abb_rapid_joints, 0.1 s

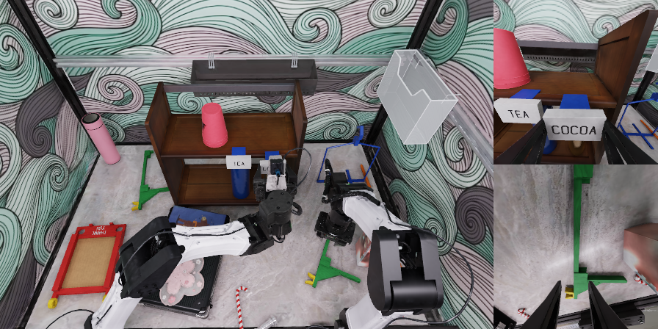R joints 2 91 58 -57 0 26, 261 -297 76, 1 0 -100, -42 -91 0, 39. L joints -63 126 91 37 -64 0, 386 -125 268, 100 2 2, 2 -100 3, 72. Camera -127 -54 880, 65 0 -76, -1 -100 -1
T_ROB_R: MoveAbsJ [2.4,91.5,57.7,-57.1,0.2,26.1], vmax, fine, tool0;
T_ROB_R: g_MoveTo 38.9;
T_ROB_L: MoveAbsJ [-63.5,125.7,91.0,37.2,-64.2,0.4], vmax, fine, tool0;
T_ROB_L: g_MoveTo 71.6;

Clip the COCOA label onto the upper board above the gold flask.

T_ROB_R: g_MoveTo 38.3;
T_ROB_L: MoveAbsJ [-63.2,127.2,91.3,37.1,-63.5,0.7], vmax, fine, tool0;
T_ROB_L: g_MoveTo 30.2;
